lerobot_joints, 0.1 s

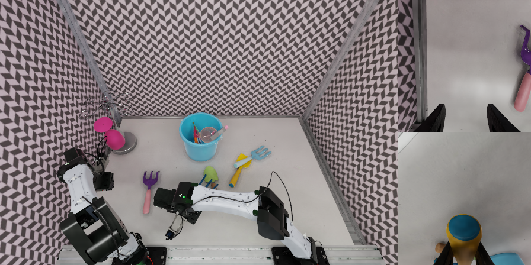R joints 75 129 115 -73 12 -72, 148 119 78, 19 -2 -98, 54 83 9, 26. L joints 39 81 65 -60 8 33, 239 464 129, 25 2 -97, 9 -100 0, 51. Camera -106 69 884, 64 1 -77, 0 -100 -1
{"right_j1.pos": 74.7, "right_j2.pos": 129.4, "right_j3.pos": 114.6, "right_j4.pos": -73.3, "right_j5.pos": 11.5, "right_j6.pos": -71.6, "right_grip.pos": 28, "left_j1.pos": 39.3, "left_j2.pos": 81.4, "left_j3.pos": 64.6, "left_j4.pos": -60.4, "left_j5.pos": 8.4, "left_j6.pos": 32.9, "left_grip.pos": 54}

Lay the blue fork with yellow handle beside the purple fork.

{"right_j1.pos": 73.0, "right_j2.pos": 134.3, "right_j3.pos": 124.3, "right_j4.pos": -70.5, "right_j5.pos": 11.2, "right_j6.pos": -88.3, "right_grip.pos": 0, "left_j1.pos": 39.3, "left_j2.pos": 81.4, "left_j3.pos": 64.6, "left_j4.pos": -60.4, "left_j5.pos": 8.4, "left_j6.pos": 32.9, "left_grip.pos": 55}
